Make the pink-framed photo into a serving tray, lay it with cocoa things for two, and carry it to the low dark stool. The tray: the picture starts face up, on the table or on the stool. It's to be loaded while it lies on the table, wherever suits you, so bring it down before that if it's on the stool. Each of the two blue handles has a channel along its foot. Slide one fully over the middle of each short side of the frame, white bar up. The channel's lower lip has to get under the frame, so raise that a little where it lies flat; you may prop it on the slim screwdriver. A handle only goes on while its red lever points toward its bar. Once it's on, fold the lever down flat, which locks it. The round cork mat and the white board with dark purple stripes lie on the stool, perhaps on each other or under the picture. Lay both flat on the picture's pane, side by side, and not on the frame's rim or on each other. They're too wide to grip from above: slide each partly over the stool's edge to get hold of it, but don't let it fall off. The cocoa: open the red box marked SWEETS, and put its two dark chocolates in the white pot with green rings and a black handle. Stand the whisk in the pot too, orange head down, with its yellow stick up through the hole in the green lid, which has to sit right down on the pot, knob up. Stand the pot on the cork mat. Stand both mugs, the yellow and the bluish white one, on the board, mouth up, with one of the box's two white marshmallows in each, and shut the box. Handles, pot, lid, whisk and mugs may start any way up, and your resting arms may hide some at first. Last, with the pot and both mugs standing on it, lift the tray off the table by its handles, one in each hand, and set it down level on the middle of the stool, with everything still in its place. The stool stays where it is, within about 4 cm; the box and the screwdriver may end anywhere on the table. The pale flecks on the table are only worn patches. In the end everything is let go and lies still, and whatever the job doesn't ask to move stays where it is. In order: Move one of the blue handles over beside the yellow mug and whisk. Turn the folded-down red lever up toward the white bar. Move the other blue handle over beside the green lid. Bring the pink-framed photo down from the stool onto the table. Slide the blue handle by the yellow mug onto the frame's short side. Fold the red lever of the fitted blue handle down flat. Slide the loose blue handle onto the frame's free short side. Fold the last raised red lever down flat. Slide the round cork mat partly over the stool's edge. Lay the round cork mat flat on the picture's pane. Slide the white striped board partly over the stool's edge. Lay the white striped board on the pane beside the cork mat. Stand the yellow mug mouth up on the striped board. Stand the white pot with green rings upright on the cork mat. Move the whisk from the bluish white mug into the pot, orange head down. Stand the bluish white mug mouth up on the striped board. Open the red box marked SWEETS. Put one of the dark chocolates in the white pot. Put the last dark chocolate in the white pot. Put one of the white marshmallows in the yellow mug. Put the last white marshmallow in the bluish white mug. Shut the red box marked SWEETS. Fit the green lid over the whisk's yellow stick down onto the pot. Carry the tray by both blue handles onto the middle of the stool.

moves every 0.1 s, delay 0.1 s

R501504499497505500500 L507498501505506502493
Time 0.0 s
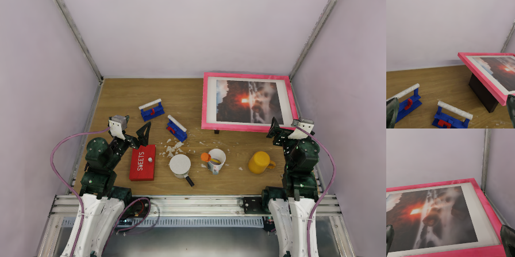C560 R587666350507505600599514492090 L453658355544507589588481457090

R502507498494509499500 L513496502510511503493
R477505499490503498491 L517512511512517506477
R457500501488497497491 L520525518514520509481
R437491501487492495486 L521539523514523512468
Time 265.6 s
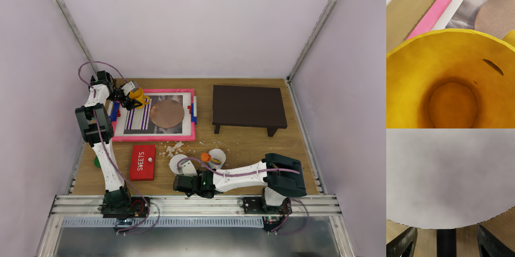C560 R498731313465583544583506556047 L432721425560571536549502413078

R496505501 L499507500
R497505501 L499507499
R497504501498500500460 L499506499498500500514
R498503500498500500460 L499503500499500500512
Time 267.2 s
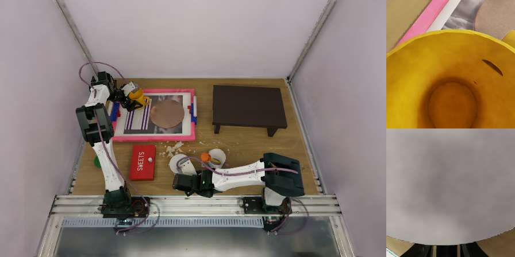C560 R497732314464583543583507556016 L432723425561572534549500413089

L498499497
L497497495
L493493490498501500500
L491488486
L486475486
L481464489502500501500
L483460493504500501500
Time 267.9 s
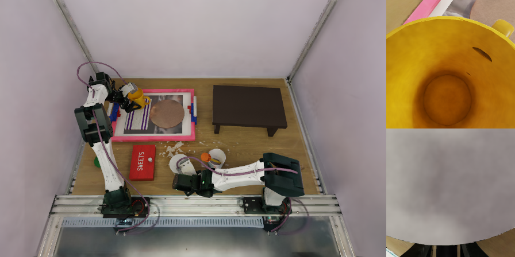C560 R497732314464583543583507556016 L430722423561573532549497413089

L489463494505500501500
L496467494505501499500
L500468494505501499500
L500462493507501497500
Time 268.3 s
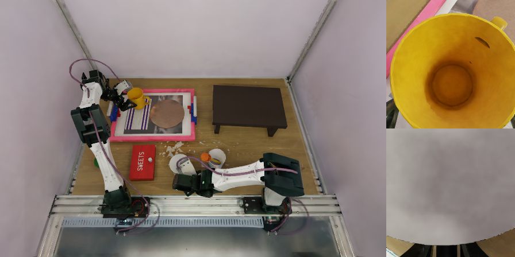C560 R497732314464583543583507556016 L425718422560573532550497413089

L498457491509501496500
L497449488510500494495
L497445484511500493495
L497440476511499490490
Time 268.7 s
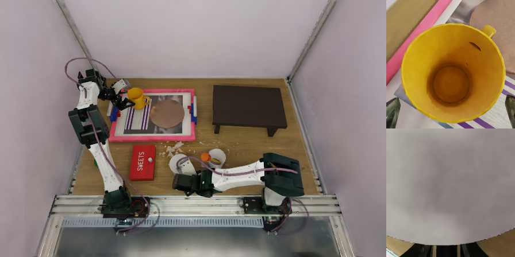C560 R497732314464583543583507556016 L424712421562570535551498414086

L497438470511498487494
L497438467511498486491
L497437468512498486494
L500442470512498487492
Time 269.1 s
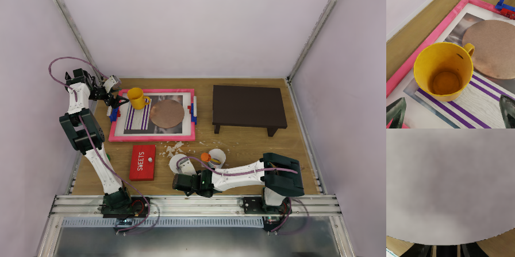C560 R497732314464583543583507556016 L421698414567561543554499416075

L503447471511499487495
R503498500 L506453472510499488494
R505496500500500498490 L507456474510499488500
R505490500 L509460474509498488494
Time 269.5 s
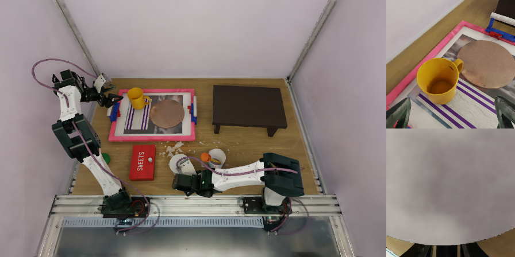C560 R497732314464583543583507556016 L419685407572550549556500417067

R505484500 L509460475510498488500
R505477500 L510460476511498488494
R503470500 L510460477512497489500
R500464500 L513461478514497489495
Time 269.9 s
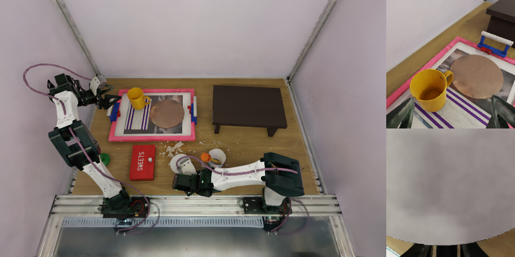C560 R499731314469585542583503556016 L421677401575540554559499419061

R497459500500499504490 L514460479515497489500
R494457501500500506490 L519462476516497488495
R495458501501500506490 L523465474516497488500
R495460500501499506490 L528472471515496488495
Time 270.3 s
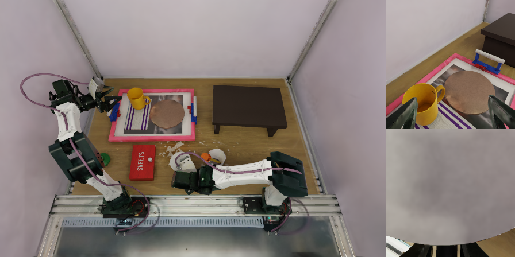C560 R499724314470586542583502556016 L425670394575527560562499422055

R495461500501499506490 L531474472516496489500
R495464501501500507490 L534478473517495488500
R494468501501500507490 L541482472518494487500
R495474501501500507490 L552495463515495484495
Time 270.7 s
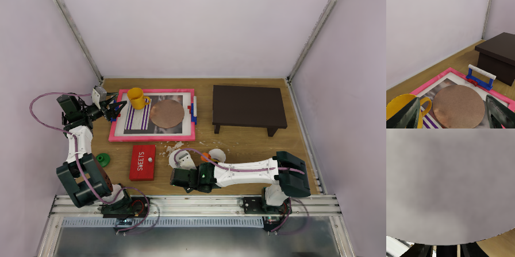C560 R498718314469586542583503556016 L432668386575513565566497425052

R495479501501500507490 L561504455514494481495
R495480501501500507490 L556503457513495483500
R494480501501500507490 L544497464512495486500
R494480501501500507490 L520486481512494491500
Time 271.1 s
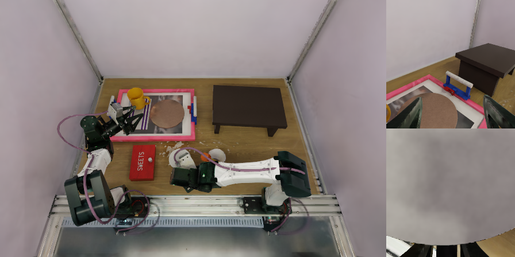C560 R498717314470586542583502556016 L450675374577501563563490423047

R494480501501500508490 L502480495511492494500
R494482501501500507490 L495484500508492496500
R495487501501500506490 L496491499506493497500
R495494501501500503490 L497495499504495498500
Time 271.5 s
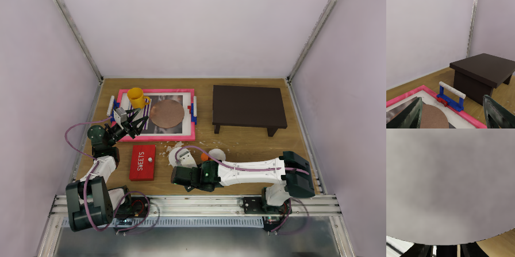C560 R498712314466584542583506556016 L453671371576493565564492424047

R497501500 L498497498503495499500
R497502501 L498496498503496499500
R497502501 L499496499503497500500
R498502501 L499498499
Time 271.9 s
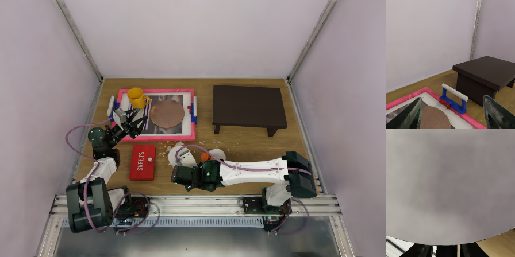C560 R498711314465583542583507556016 L453671370573490567567493426047

R498502501
R499503501
R500503501
R500503501
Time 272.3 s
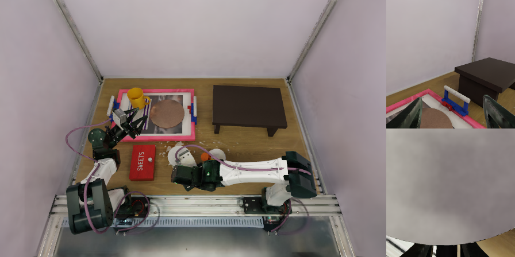C560 R497711314464583542583508556016 L452670370572489568568493427047

R501502501
hold
hold
hold
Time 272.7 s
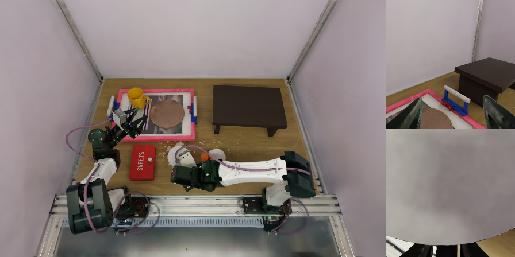C560 R497712314464583542583507556016 L452670370572489568568493427047

R498495500496498503490
R495491499492497506490
R491475505486497513490
R488459511482497521490
R484441518479498528490
R482431519478497533490
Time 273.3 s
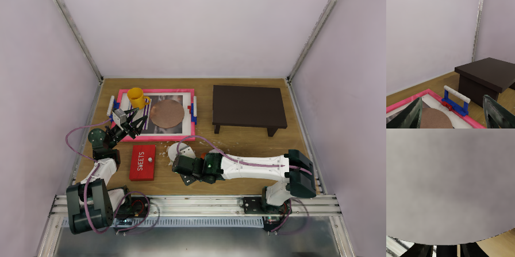C560 R496708318458584534583520552016 L452670370572489568568493427047

R479431517478495535490
R478435514478494535490
R478439513478493535490
R476438513478493537490
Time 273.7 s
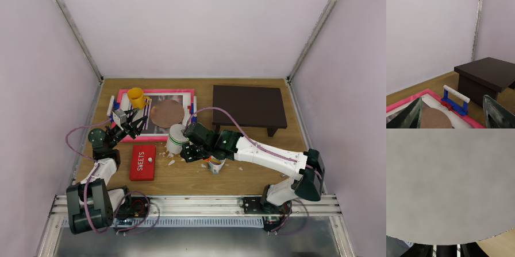C560 R492691329437574523576552540016 L452670370573490568568493427047

R475437516479493539490
R475438517480493540490
R474443518480493540490
R474447519481492540490
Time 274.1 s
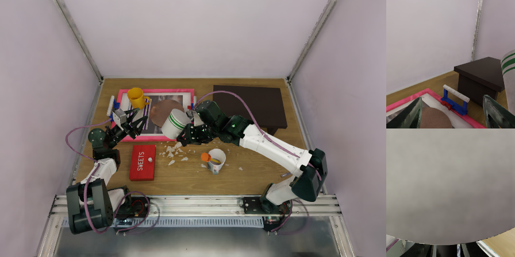C560 R488676340416552513554581522016 L452671370573490568568493427047

R476453519482492540490
R480459519482492540490
R484471516482492538490
R487479516482491537490
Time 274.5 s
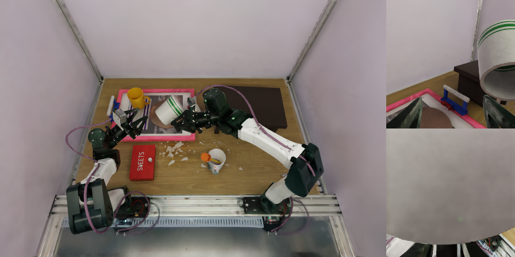C560 R483668349404528510529596506016 L452670370573490568568493427047

R489487514483492533490
R492490512485492530490
R496489505490492523490
R499487499495492518490
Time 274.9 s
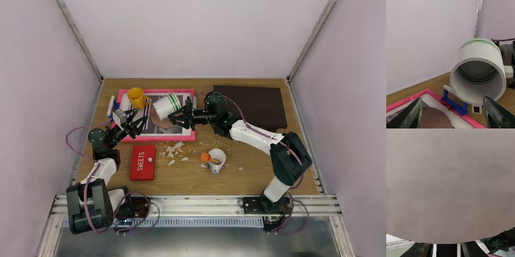C560 R479671358401505509504598483016 L452670370573490568568493427047

R502483493501493513490
R504484490504493510490
R505490489504494506490
R505496490504494504490
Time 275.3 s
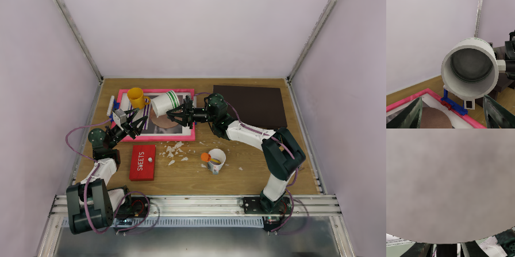C560 R478668360400494507493597479016 L452670370573490568568493427047

R505500491503495502490
R505502491503495501490
R504502492502496501490
R503500494502497501490
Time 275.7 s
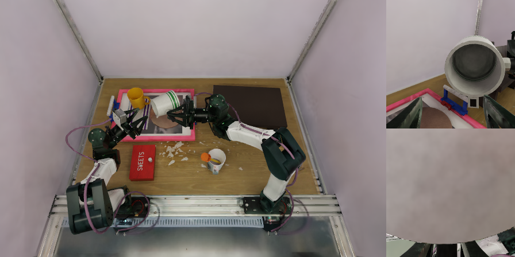C560 R479668359400492505491597479016 L452670370573490568568493427047

R501498496
R501497499
hold
hold
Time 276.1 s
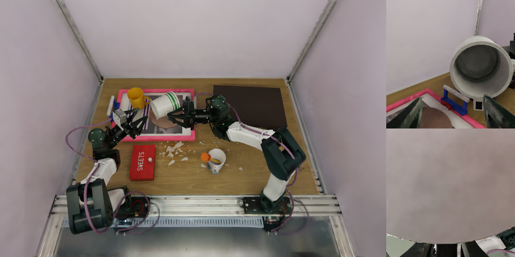C560 R480668357400491502491598481016 L452670370573490568568493427047

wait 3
L501499505499499499500
L502499509499498499500
L508498514499498499491
L514496520498499499491
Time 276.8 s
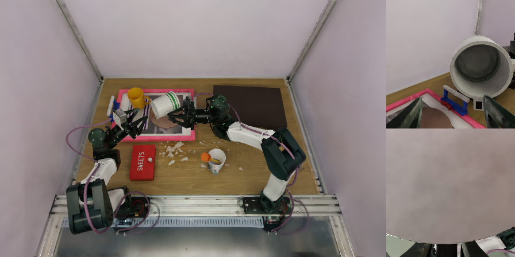C560 R480668357400491502491598481016 L453671371573490568568493427044

L518493524499499499490
L518488526500499499495
L516488525
L514490523
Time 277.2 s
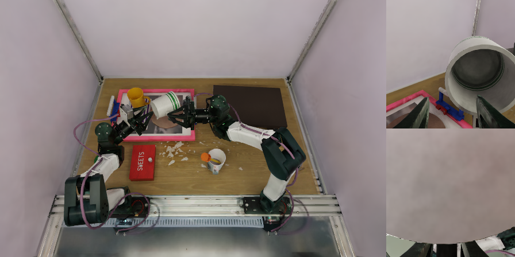C560 R480668357400491502491598481016 L460670376574491566565490425034

L512491521
L511491519
L508491516502498500500
L505491513
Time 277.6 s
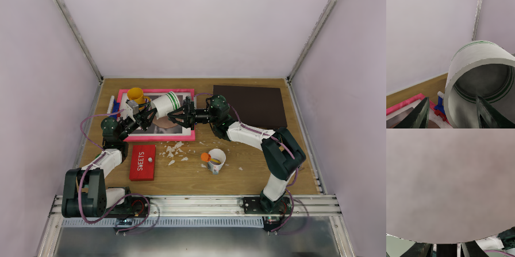C560 R480668357400491502491598480016 L464670379574491567566490425034

L502492510
L502491508
L502491507
L502491507
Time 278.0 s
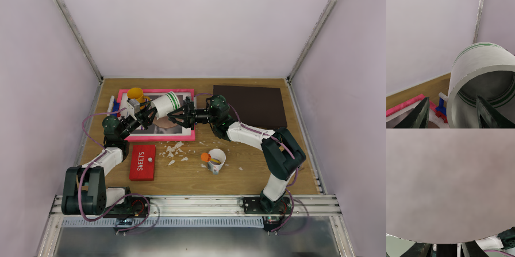C560 R480668357400492502491598480016 L464670380574491567566490426034

L502492507
L502492507
L501493505
L500496503
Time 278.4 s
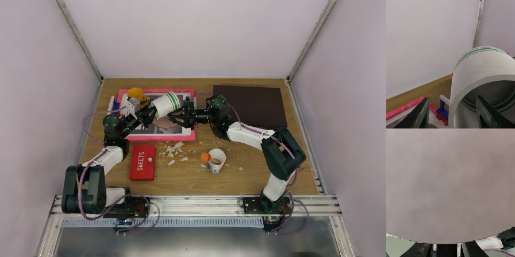C560 R480668357400492502491598480016 L464668382573491567567491426034

hold
hold
hold
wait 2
L500499500500500500471
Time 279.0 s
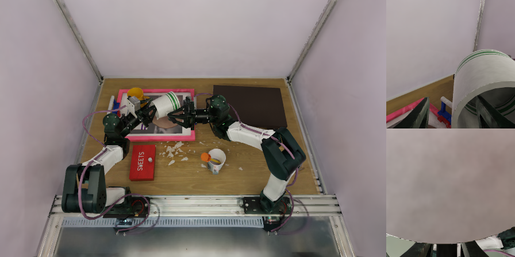C560 R480668357400492502491598480016 L464668382573490568567491426034

L500499500500500500471
L500499500500500500483
R500498498 L500501500
R500498498 L500501500
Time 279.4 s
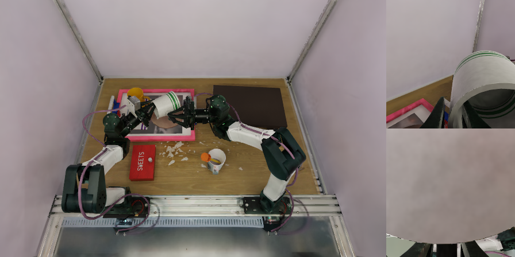C560 R480668358400492503491598481016 L465667382573490567567491426007

R500498498
R500498498 L499501500500500500493
R500498498 L500501500500500500493
R500498499 L500501500500500500493
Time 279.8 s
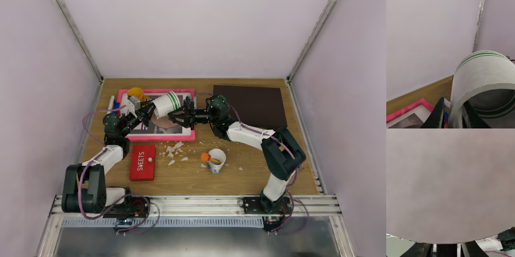C560 R480668358400492503491598481016 L465667382573490567567491426007

R500498499
R500498499
R500498499
R500498499
R499498499
R500498499
R500498499
hold
R500498499
hold
R500498499
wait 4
R500498500500500500540
R500499500500500500540
R500499500501500500540
R498508502499500498518 L499498498
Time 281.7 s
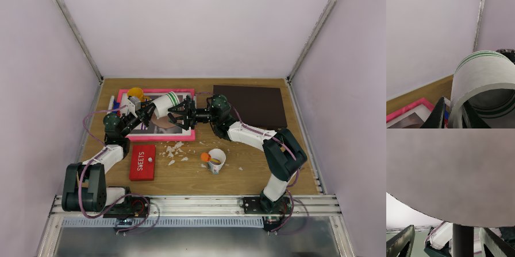C560 R480664357401489502488598483056 L465668383573490567567491426007

R497515504498501497514 L499497498
R497516505497501496507 L499497498
R497516505497501496500 L499497498
R497516505497501497500 L499497498
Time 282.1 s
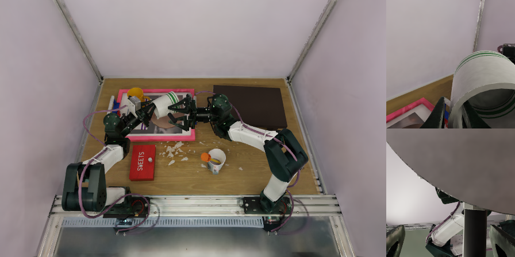C560 R480664356401488501488598483070 L465668383573490567567491426007

R497515505497501497500 L500497498
R504512502498499498500 L500497498
R513506499500498499500 L500498498
R529503497 L499520504491499507494
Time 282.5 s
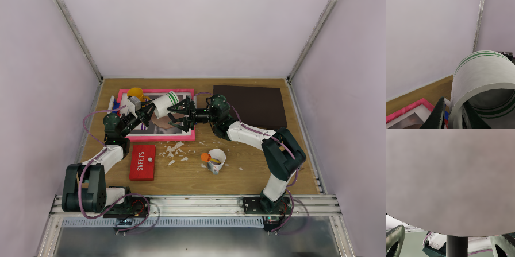C560 R480667357400491501490598481070 L465668382573490567567492426007

R545505498 L499543509482499515494
R555505498501499500500 L498551518475498525494
R558498496502499501500 L496547526473498533494
R545493492503499502500 L494538533473499539494
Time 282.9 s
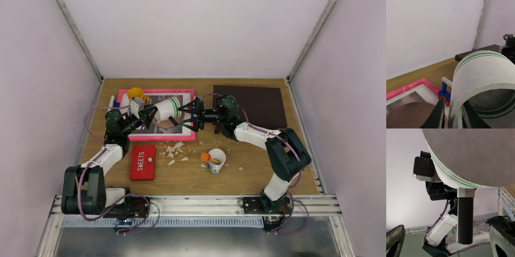C560 R491671361400493504493597479070 L465678385572510568569488429007

R533494490503498502500 L492542534470499543494
R518495488502497502500 L494556530464500545494
R510496489501497501500 L494564524461501546494
R507496490 L492563518459501547494
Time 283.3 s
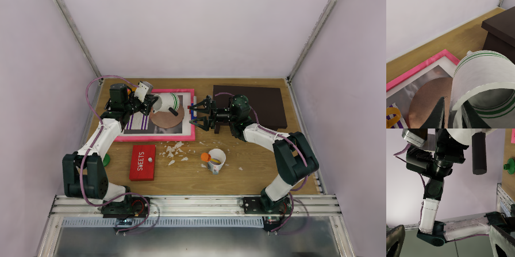C560 R500671361400492504492598481070 L463684400558549565575499434007

R506495492 L488558515459501548494
R506495492 L492545523466501545494
R506495492 L496533530472502541494
R505496493 L499530527479502532494
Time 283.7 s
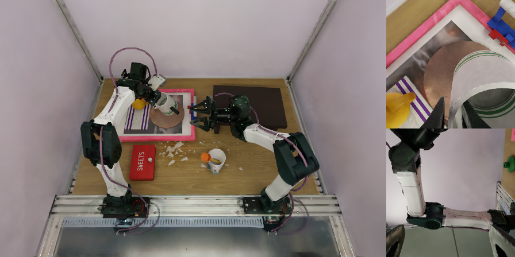C560 R501670360400492503492598481070 L463700415525588541574510433007

R503497496 L499530521485502524494
L495531499487502516494
L494527489489502510494
R500502501 L497516487492502506494
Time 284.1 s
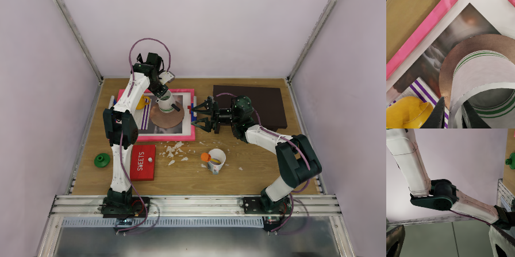C560 R502669358400491502491598482070 L462708421508595532571516432007

R500502501 L501510491495503503494
R500502501 L502510492495503502494
R500502501 L504509493495503501494
R500502501 L504509493495503501494
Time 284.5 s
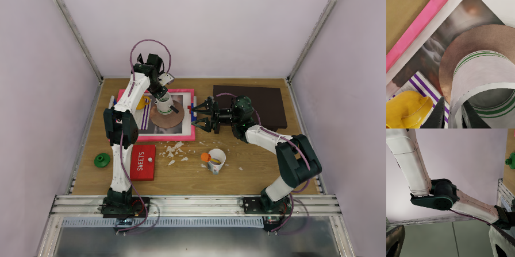C560 R502669358400491502491598481070 L461708421507595531571517432007

L504509493495503501494
L504508494496503501494
L504507497497502500494
L503504499
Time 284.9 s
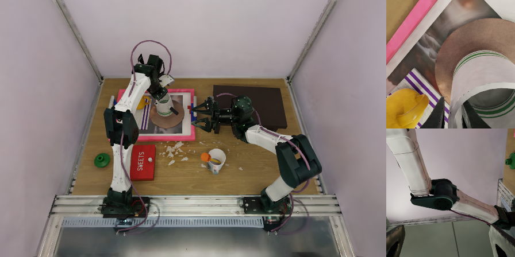C560 R502669358400491502491598481070 L462710419506596527570515430007

L502501501
L501498502
L502495502
L501496502
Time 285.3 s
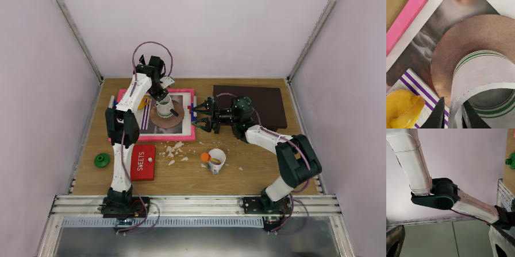C560 R502669358400491502491598481070 L462711419506596526569515429007

L501497501
L501497501
L500498501
L500498501
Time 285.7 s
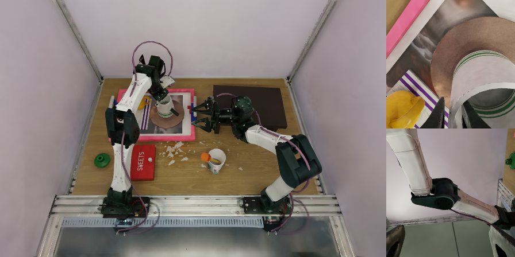C560 R502669358400491502491598481070 L462711419507596526569514429007

L500498501
L500498501
L499498501
L500498501
L500498501
L500500502501500501494
L500501503
L500505503
L500510503501500502494
L501514502500500503494
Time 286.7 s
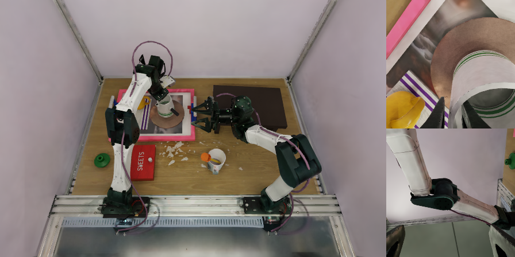C560 R502670358400492502491598481070 L463711419507596526569515429007

L500519500499500503494
L500520497497500504494
L499520496497500504494
L498516497498499504494
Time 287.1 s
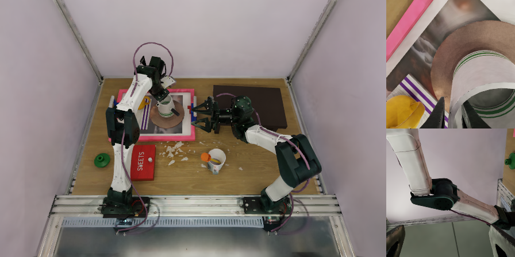C560 R502670358400492502491598481070 L463712420507596527569515429007

L498515497498499504494
L497514497497499503494
L498512497498499503494
L498512497498500503494
